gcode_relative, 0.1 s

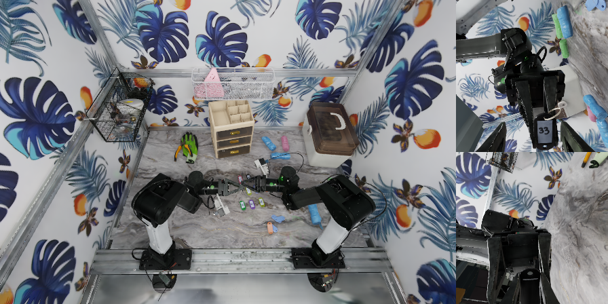R 265 -12 168, 10 99 -5, 35 -8 -93, 21. L 243 8 171, 0 -100 0, 39 0 -92, 57. Camera -131 62 892, 62 -1 -79, -1 -100 0

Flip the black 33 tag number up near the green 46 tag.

T1 G91 G1 X0.0 Y0.0 Z0.0 A0.0 B0.0 C0.0 S13.6
T2 G91 G1 X0.3 Y-0.1 Z0.3 A0.0 B0.0 C0.0 S56.4
